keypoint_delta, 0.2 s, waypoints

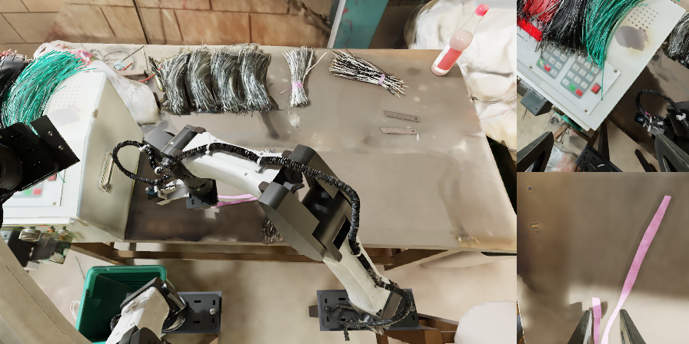R -131 678 254, -3 100 1, -18 -1 98, 26. L -322 365 183, -32 84 45, 80 -1 60, 94. Camera 715, 0 90 43, 100 0 0

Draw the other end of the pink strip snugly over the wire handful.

R481481511472498496484497507 L500500500
